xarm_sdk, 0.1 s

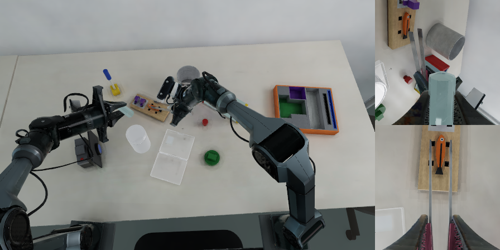R 398 22 90, 18 39 -90, 90 -44 -1, 24. L 353 181 197, 54 -65 -54, 63 -12 77, 22. Camera 10 -5 860, 39 -1 -92, -5 -100 -1
right.set_servo_cartesian([397.8, 21.6, 89.9, -179.5, -25.4, 63.8])
right.set_gripper_position(206)
left.set_servo_cartesian([353.0, 181.2, 197.4, 125.2, 19.9, 53.3])
left.set_gripper_position(191)

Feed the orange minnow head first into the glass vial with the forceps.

right.set_servo_cartesian([396.7, 22.0, 76.7, -180.0, -24.5, 61.9])
right.set_gripper_position(194)
left.set_servo_cartesian([353.0, 181.2, 197.5, 125.2, 19.9, 53.3])
left.set_gripper_position(0)
